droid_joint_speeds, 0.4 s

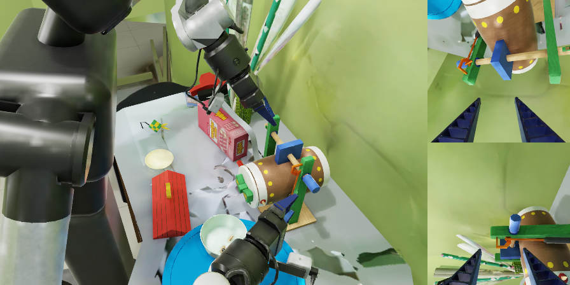R joints 6 -31 -1 -105 -126 34 -96, 429 -184 243, 82 57 0, 0 0 -100, 56. L joints -110 64 -88 -123 -115 -56 0, 439 27 325, 52 -28 -81, 23 95 -19, 47. Camera 169 -611 851, 14 73 -67, 98 -19 0

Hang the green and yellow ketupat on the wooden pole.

[0.00, 0.00, 0.00, 0.00, 0.00, 0.00, 0.00, 0.46, 0.32, 0.51, -0.05, -0.19, -0.43, 0.77, 0.42, 0.56]
